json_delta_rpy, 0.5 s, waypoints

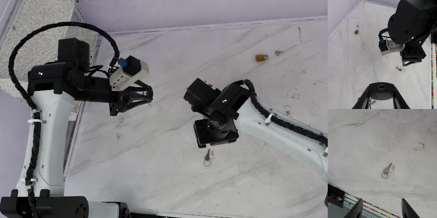R 238 48 125, -3 25 -97, 28 -93 -25, 54. L 297 194 298, 23 -75 -62, -95 -30 1, 32. Camera 1 2 848, 41 23 -88, 10 -97 -21

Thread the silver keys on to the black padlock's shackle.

{"right": {"position": {"x": -18.6, "y": 11.8, "z": -78.0}, "rotation": {"roll": -7.9, "pitch": 1.2, "yaw": -11.6}}, "left": {"position": {"x": -0.1, "y": -0.2, "z": 0.2}, "rotation": {"roll": -0.1, "pitch": 0.0, "yaw": 0.0}, "grip": 0.00}}
